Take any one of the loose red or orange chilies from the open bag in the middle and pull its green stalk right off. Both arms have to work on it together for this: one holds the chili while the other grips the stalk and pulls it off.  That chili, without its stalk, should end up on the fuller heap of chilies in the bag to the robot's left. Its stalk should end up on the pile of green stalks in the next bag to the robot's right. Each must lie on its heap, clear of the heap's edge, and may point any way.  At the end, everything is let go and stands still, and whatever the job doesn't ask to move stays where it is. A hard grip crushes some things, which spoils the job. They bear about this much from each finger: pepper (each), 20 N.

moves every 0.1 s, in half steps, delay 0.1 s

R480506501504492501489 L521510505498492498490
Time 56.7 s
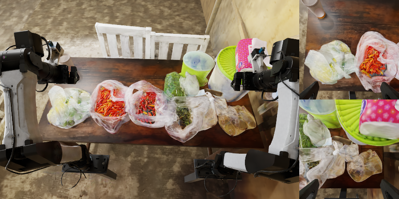C560 R596635347502590544600500495095 L417635354503589546600497499094

R462514502507486505489 L542522509493484497490
R440520502511478506483 L565534511489474494485
R427516502518472509489 L569540513488464492490
R428510504520474509494 L557540515489458494494
R426508507522472510488 L554544517487452494489
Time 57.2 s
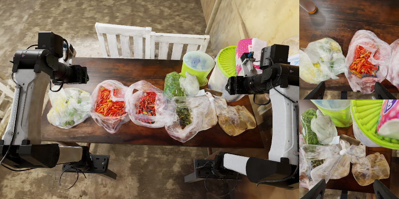C560 R586640346495588547600502508074 L430640356503591541600494506075

R425510511522472510488 L556544519487450494490
R429510510520474511494 L554542517489452494495
R427510511520474511489 L556544517489452494490
R425508513520472513489 L555546515489452496490
R427508511520474513494 L553544513489454496494
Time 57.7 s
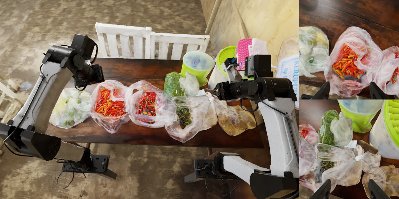C560 R572645347482583553596504526052 L444648359499594533595491528056

R427508511520474513489 L555544515489454496489
R425508511520474513489 L558542517489454496489
R427506511520474513493 L556536517491456495494
R425506511521474515488 L560536518491458495490
R425506511521474515489 L558538517491456495490
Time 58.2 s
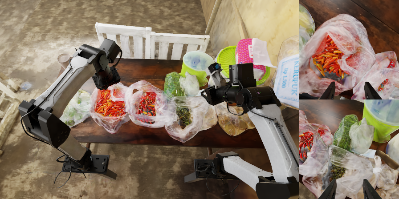C560 R559650348469577555590506543036 L458659362496597523587492549041

R426502509521474515494 L555536515491458497494
R424502509521474515489 L557542513491458495490
R422500509523472514489 L559544512489458496490
R426502509523474514494 L557542511489460496494
R424500509523472514500 L560548508487460494500
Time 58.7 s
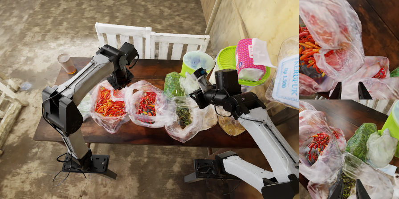C560 R545655348455571555581506558021 L471668366495598517573492567026

R422500509523472516500 L562554506487460494500
R424500509521472515500 L560552504487462494500
R422506509521470515500 L560556504485462493500
R422508509520470513500 L555556503485462493500
R426506509520470513500 L551554501485464494500
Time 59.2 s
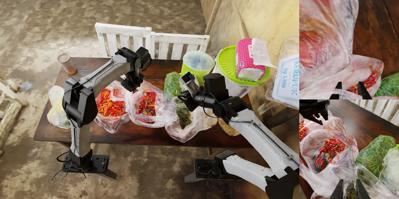C560 R532659349443563552571505571021 L483679369497600509557494582026

R444498507518478511500 L536540496487472496500
R452492506516480509500 L529534493487476498500
R456492503516482509500 L523530492489480498500
R458498501514482508500 L521530494489482498500
R463502498511484506500 L519532493488484500500
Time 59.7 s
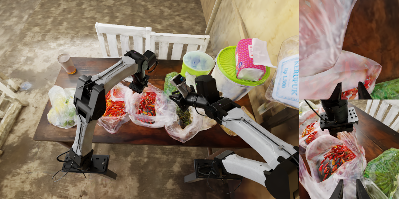C560 R524661350435557550563502578021 L489686370500600505545495589026

R467502499509484505500 L517528491488486500500
R471500499507486505500 L515524491490488502500
R473500497507488505500 L512522488490490502500
R475500496507488505500 L510520488490490502500
R475502494507488505500 L510520490490490502500
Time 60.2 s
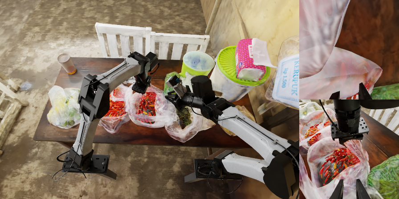C560 R520661351432554549558501581021 L492690371501600503539497592026

R479504495505488505500 L508520488490492502500
R483502495505490503500 L506514489490494504500
R487500494503492504500 L502510486492496503500
R489498494503492504500 L500508486492498503500
R489500494502494502500 L497508484490498504500
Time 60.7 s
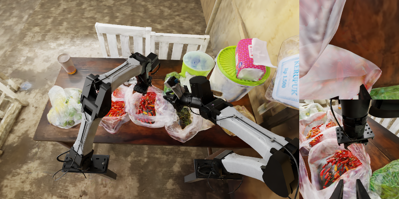C560 R519662351430553548557500582021 L493692372503600503537496593026

R491500493502494502500 L497508482491498506500
R493502493 L495508483491498506500
R495502497 L495506485493500505500
L494502491
L495500497
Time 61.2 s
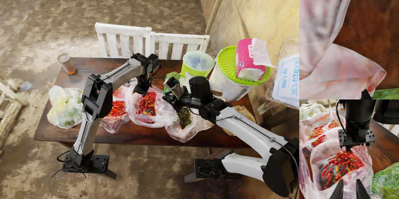C560 R517662350428552547554500584021 L493693370501600499536501593026

hold
hold
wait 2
L502510489500506500500
L503518481500510500500
L504526475500512500500
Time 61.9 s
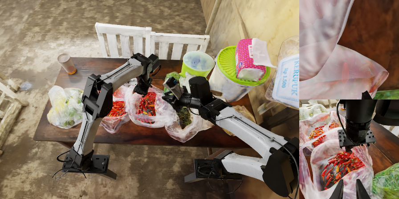C560 R517662350428552547554500584021 L492694369500600498537502593026

L505516481502510498500
L507504495507508495500
L509498505509506492500
L507502505509504492500
L507508505507504495500
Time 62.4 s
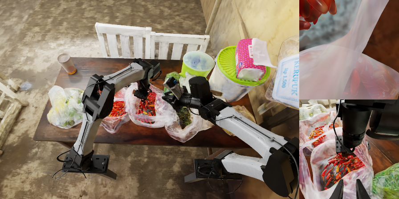C560 R517662350428552547554500584021 L492698366498600496540505592026

L507510505507504495500
L507514505505504495500
L507520505505504495500
L507520505505504495483
L507520505505504495483
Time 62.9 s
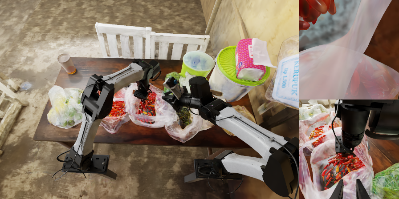C560 R517662350428552547554500584021 L493698366499600498540502592017

L504520499502504498491
L499520494
L499518494
L499518494
L499518494
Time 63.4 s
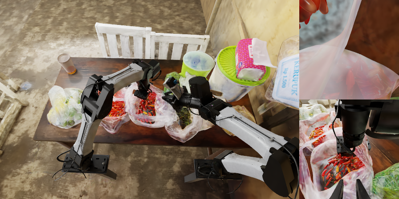C560 R517662350428552547554500584021 L493698367500600500540500592010

L499518494
L499518494
L499518494
L499518494
L499518494
L499518494
L499518494
L499518494
L499518494
L499518494
L499518494
L499518494
R489500498 L501498492495504495500
R479500495500498502500 L501478492492506489500
R470498493 L500448488488506480500
R467494498503500506500 L503420479483508472500
R465490500505502507500 L501392480484508468500
